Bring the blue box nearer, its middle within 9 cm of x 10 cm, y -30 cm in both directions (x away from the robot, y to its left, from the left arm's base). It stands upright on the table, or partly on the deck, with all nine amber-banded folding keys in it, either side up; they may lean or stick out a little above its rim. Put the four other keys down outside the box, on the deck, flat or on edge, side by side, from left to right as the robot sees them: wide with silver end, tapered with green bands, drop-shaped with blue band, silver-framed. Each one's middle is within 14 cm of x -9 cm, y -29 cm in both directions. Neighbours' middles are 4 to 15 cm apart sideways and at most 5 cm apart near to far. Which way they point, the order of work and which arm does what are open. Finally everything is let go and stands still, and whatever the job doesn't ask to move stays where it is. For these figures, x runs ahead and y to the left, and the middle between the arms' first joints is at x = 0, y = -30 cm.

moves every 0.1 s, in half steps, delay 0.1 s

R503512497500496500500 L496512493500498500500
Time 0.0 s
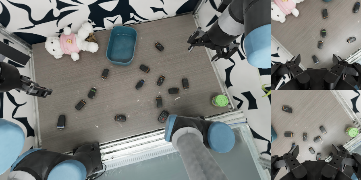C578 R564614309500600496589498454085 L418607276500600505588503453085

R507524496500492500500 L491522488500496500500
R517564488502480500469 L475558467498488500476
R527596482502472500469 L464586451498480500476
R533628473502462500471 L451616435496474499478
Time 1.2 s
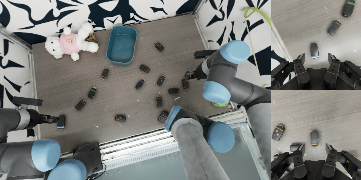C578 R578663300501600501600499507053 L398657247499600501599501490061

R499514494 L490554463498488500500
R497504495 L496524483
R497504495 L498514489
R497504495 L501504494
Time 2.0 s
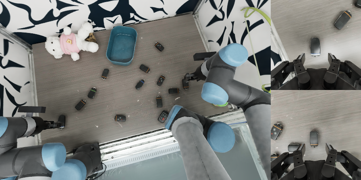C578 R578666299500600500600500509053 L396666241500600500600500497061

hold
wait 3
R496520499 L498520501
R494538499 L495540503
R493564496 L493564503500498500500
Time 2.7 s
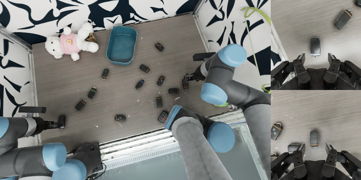C578 R578668299500600500600500509053 L396668241500600500600500497061

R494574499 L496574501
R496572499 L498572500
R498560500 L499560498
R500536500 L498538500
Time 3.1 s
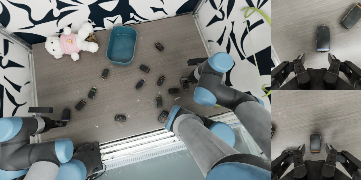C578 R577680299500600500600500509053 L396680242500600500600500498061

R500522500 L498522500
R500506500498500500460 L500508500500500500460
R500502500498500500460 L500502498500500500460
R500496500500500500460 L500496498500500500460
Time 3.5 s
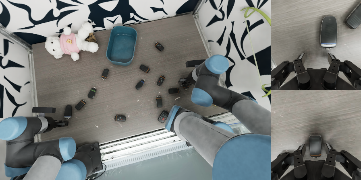C578 R577684299500600500600500509044 L396684242500600500600500498052

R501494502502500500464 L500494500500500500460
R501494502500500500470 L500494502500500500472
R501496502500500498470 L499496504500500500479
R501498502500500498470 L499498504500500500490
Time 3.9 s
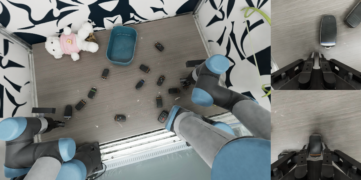C578 R577683298499600499600501509030 L396683241500600500600500498006

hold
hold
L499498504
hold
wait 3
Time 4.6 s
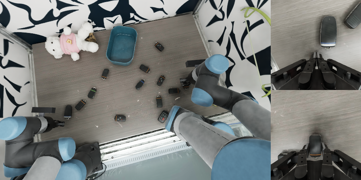C578 R577683299500600500600500509030 L396683242500600500600500498001

R499478504 L500478502
R497456503500498500490 L501458502
R473416520500486500490 L513426524500498500540
R447392535500476500490 L525412541500496500540
R410392559502462500490 L537422562502496500540
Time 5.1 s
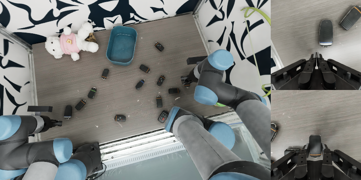C578 R574674301500600499599500514030 L397675244500600499600500498009

R391410571502454500490 L539446569502496499540
R375448580500446500490 L532478555500496500533
R372472581498446500490 L522494538500496500520
R373496579498446500490 L511504515500498500507
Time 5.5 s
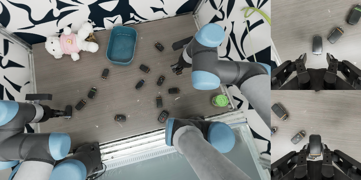C578 R555659314500600500591500542030 L403666254500600500600500501058

R374500582500446500490 L504502507
R372502581500446500490
R372502581500446500490
R372506581500446500490
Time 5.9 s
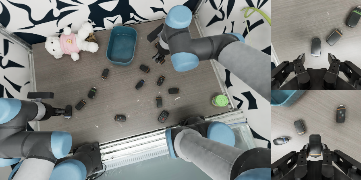C578 R531658329500600500572500570030 L404666256500600500600500502061

R375510580500444500490
R372514581500444500490
R373518579498446500490
R380522575498450500490
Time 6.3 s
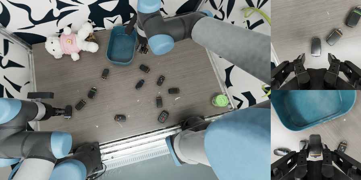C578 R508660344500600501544499590030 L404666256500600500600500502061

R390524569498452500490
R423518548500466500490
R450514531500478500490
R479508510498492500490
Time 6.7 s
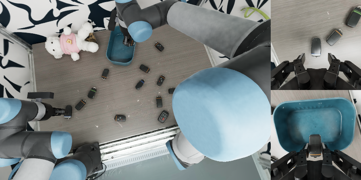C578 R491663355500600500519500598030 L404666256500600500600500502061

R491508504
R499506498
R500506498
R500504498
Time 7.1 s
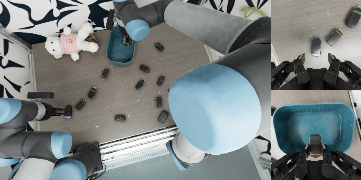C578 R489663356500600500516500599030 L404666256500600500600500502061

R500504498
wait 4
R498520500 L500520500500502500500
R496540499 L498538500500504500500
R496566499 L499564498
R499576498500498500490 L499574498498504500500
R499572498 L499572496
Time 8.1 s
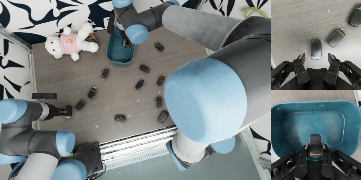C578 R488671356500600500516500599030 L404673256500600501600500500061

R499560498 L499560498
R499536498 L499538498
R500524498 L499524498
R500508498 L499508496500500500460
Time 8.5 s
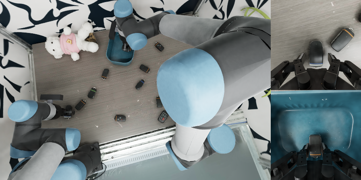C578 R488681356500600500515500599030 L404683256500600500600500499061

R500506498 L499504496500500500460
R499502498500500500514 L499498496500500500460
R498500500500500500510 L499496498500500500460
R498500500500500500510 L499496498500500500464
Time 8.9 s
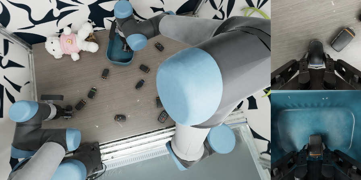C578 R488682356500600500515500599033 L404683256500600500600500499037

L500498500500500500464
L500498500500500500464
hold
hold
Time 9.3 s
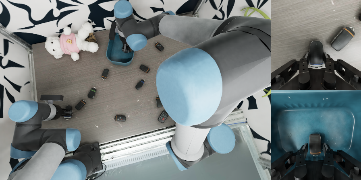C578 R488682356500600500515500599040 L404683255500600499600500499037

R502478499 L501478502
R505458497 L503458503
R526414475502498500500 L530426519502498500490
R549388456 L556412534
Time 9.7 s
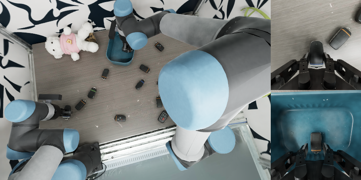C578 R489677355500600499515501599040 L404678256500600499600500499037

R584384423502494500514 L596420557502494500490
R602404407500492500514 L614444566500494500490
R616440391500490500512 L636474560500492502490
R618464390502490500500 L643488548500494502490
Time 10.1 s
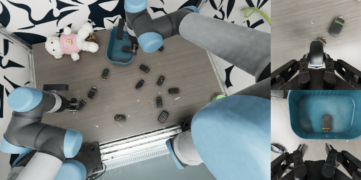C578 R503660341500600499511501599054 L421666265500600500600500502037

R620488388502490500500 L652500517500494500490
R620494388502490500500 L652500498500494500490
R620502388500492500500 L649500467500492500490
R618508388500492500500 L645500452500492500490
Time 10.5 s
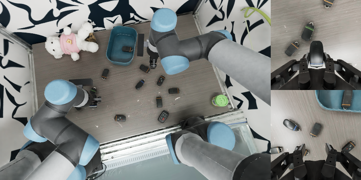C578 R525657320500600500505500600053 L449665268500600500600500506037

R618518390500492500500 L632502426500494500490
R618526388502490500500 L623502412500494500490
R611532394502490500500 L605502391500494502490
R603534401502492500500 L597502381500492502490
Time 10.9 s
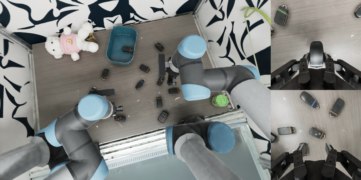C578 R546661300500600500500500600053 L473665255500600500599500511037

R571528432 L587502374500492502490
R547520458500496500500 L585502372500492500490
R518508484 L568502366500494500490
R508502492 L553504358500494500490
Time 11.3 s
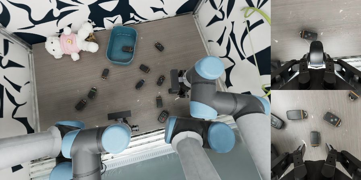C578 R559666288500600500496500600053 L490665233500600500599500516037

L531508351500494500490
L521512349502494500490
L509520348501494502490
L505524347501492502490
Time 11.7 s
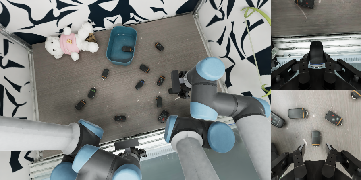C578 R559666287500600500496500600053 L496666205501600500598499519037

L492528358500492500490
L486530367500494500490
L484524410
L489518442
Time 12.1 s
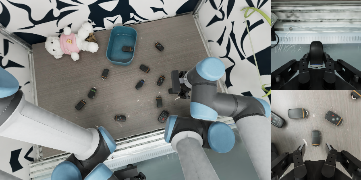C578 R559666287500600500496500600053 L495670180500600499597500523037

L494510480
L497508493
L500504502
L498504501
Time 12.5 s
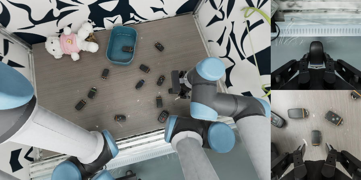C578 R559666287500600500496500600053 L495671175500600499597500523037

L498504501
hold
hold
hold
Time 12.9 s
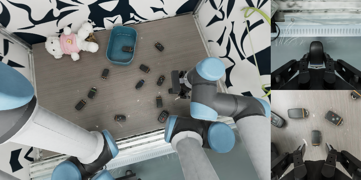C578 R559666287500600500496500600053 L494672175500600500597500524037

R500520502 L500500502
R500540502500498500500
R498564501 L500506502
R498574501 L501510502
R498570500 L500526502
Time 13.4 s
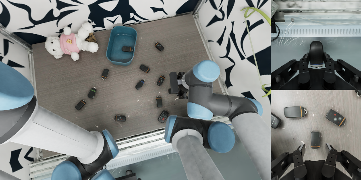C578 R559674288500600500495500600053 L494672175500600500597500523037

R500560500 L500540500
R500536500 L500544500
R500524500 L500538500
R500506500500498500460 L500522502
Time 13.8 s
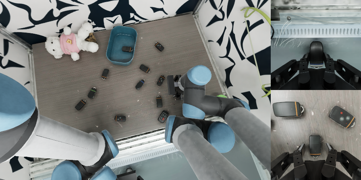C578 R559683288500600500495500600053 L494679175500600500597500524037

R500502500500498500460 L500516502
R500496500500500500460 L500506500
R500494502500500500464
R500496502500500500470 L500500502500498500514
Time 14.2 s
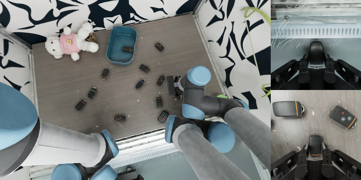C578 R559684287500600500494500600030 L494681175500600500597500524037

R499496504502500500470 L500500502500498500510
R499498504502500500470 L500500502500498500510
L500500500500500500506
hold
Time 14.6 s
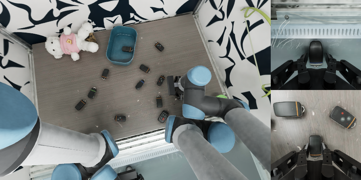C578 R559683287500600500494500600030 L494681175500600500597500524047

hold
hold
R497478503 L501478513500508500500
R497456505 L505458524500516500500
R471414526500502500490 L510424562500544500500
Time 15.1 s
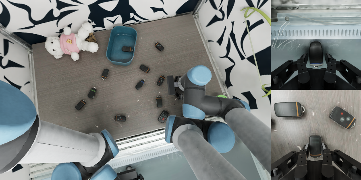C578 R559681288500600500494500600030 L494680176500600500598500522047

R449392544500504500490 L516408590500564500500
R409392571500506500490 L514416618498584500506
R437438551 L509452578499556498506
R422452562500506500490 L501470582499558498506
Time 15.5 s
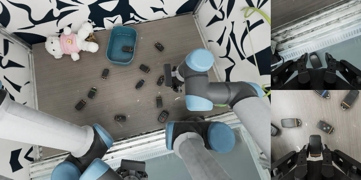C578 R549664296500600500496500600030 L496666192499600500599501483050

R457474535 L502478552500536498500
R420476563500506500490 L499484584500558500500
R455498537 L500496553500538500500
R419494565500506500490 L497498583500558500500
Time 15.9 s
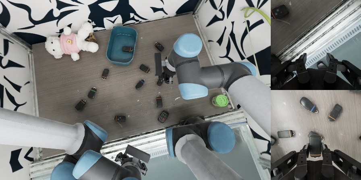C578 R537659305500600500499500600030 L496663205500600501589500455053

R455496537 L500496553500538500500
R420498563500506500490 L493498583500558500500
R455500535 L494498552498538500500
R420502563500504500490 L489500584498558500500
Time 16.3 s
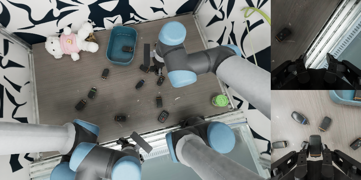C578 R526659315500600500503500600030 L495663217500600501571501430053

R455500537 L494498552498538500500
R417500565500506500490 L475502580500560500500
R455500537 L479502546500538498500
R419500565500506500490 L464504576500558498500
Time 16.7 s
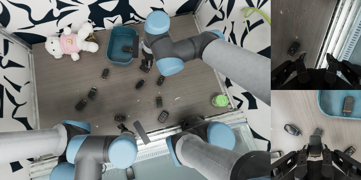C578 R515659324500600500505500600030 L491663230500600500547500412053

R455502535 L479502546500536500500
R418504563499504498490 L461508571500554500500
R409506571499506498490 L455508572500560500500
R374510602500508500490 L450508566500558500500
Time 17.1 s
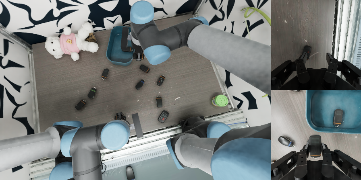C578 R502659334500600500508500600030 L485665241500600500518500402053

R376516599500510500490 L463506535500538500500
R382520594500508500490 L486502507500514500500
R389522587500508500490 L493500503500506500500
R422518560
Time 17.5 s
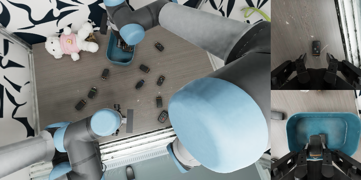C578 R480661352500600500513500599030 L479666247500600500495500400053

R450514538498504500490
R483508512
R492504506
hold
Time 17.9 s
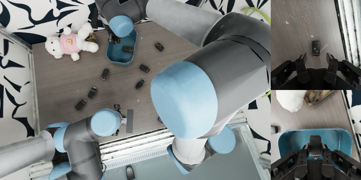C578 R472663359500600500515500599030 L479666247499600500495500400053

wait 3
R498522500 L500520502500502500500
R498540500 L500538502
R498566500 L498564501500504500500
R500576498 L498574500
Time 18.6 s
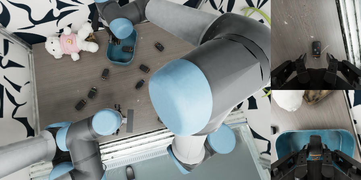C578 R471668359500600500515500599030 L479670247500600500495500400053

R500574498 L496574499
R501564496 L496562499
R501542496 L496538499
R501528496 L496524499
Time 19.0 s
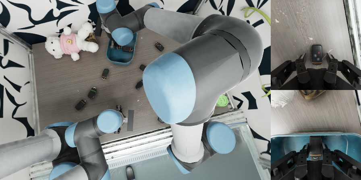C578 R471679359500600500515500599030 L479681248500600501494501400053

R500512498 L496510499498500500460
R500508498 L496506499498500500460
R500504498500500500514 L497500497500500500460
R500504498500500500510 L497496497500500502464
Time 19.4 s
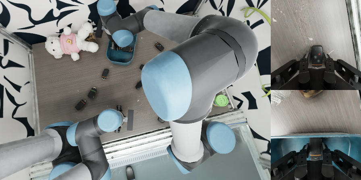C578 R471681359500600500515500599030 L479683248501600500494500400033

R500502498500500500510 L497498497500502502470
L496500499500502502470
L498502500500500500470
hold
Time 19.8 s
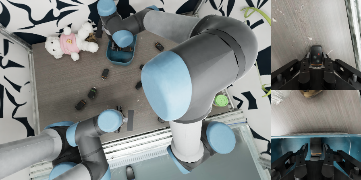C578 R471682359500600500515500599040 L479683247500600500493500400030

hold
R513478499500504500500 L498480500
R525456500500506500500 L497458503
R567414503500518500514 L498416536
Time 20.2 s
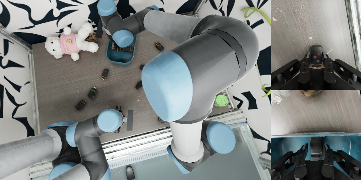C578 R473680358500600500516500599040 L479681248500600500494500400030

R597388506500528500514 L494394568500502500490
R632388508502538500512 L492392615
R640404508502540500500 L488410639500504498490
R648446508502542500500 L486448659500504498490
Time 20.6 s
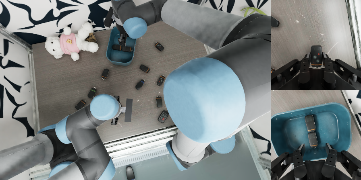C578 R490663359500600499533500594054 L478664261500600500492500400030

R646476507500542500500 L487472661
R647510505500542500500 L487494663500504500490
R646520507502542500500 L487496663
R638528507502538500500 L485502663500504500490
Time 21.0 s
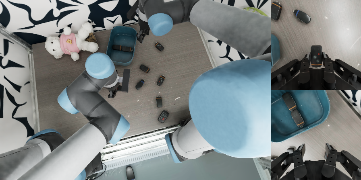C578 R517660360500600499557501582053 L475658290500600500490500401030

R630530508502536500500 L485506663500504500490
R591522505500526500500 L484512665
R561514504502518500500 L485516663500504500490
R524502503502506500500 L485520653
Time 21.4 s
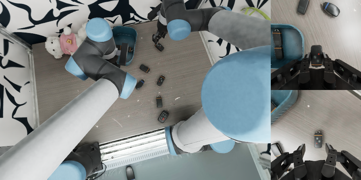C578 R537666361500600499572501569053 L473659320500600500487500401030

R512498503 L487520643500504500490
R501494502 L489518600
R501494502 L493514566
R501494504 L497508524
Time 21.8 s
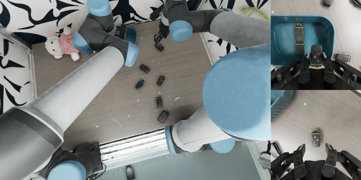C578 R539667361500600499573501568053 L471662343500600500485500401030

R501494504 L497504512
R501496502
R501496502
hold
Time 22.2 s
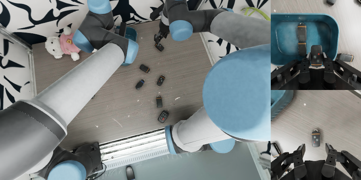C578 R539666361500600500573500568053 L470663345500600500485500401030

hold
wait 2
R500518500 L502508500
R502538500 L506516501500502500490
R502564499 L506540501
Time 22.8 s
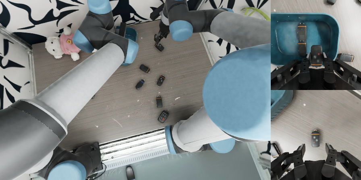C578 R539668361500600500573500568053 L470664345500600500486500401030

R502578499 L506558501
R501576496 L504568499
R501566496 L502564499
R501542496 L503554497
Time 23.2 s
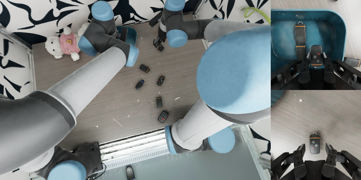C578 R540679362500600501573500568053 L471673346500600500485500401030

R501530496 L501544496
R501514496498502500460 L501528496
R501510496498502500460 L501518496
R501504496498502500460 L501508496
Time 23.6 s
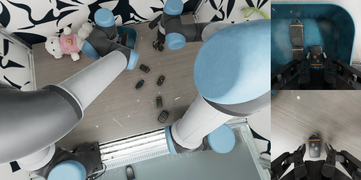C578 R540683362500600501574500568044 L471680346500600500485500401030

R501502496498500500464 L501504496
R501500496498500500470 L501504496500500502514
R500500498498500500470 L501502496500500502510
R500500498500500500470 L503502497500500500510
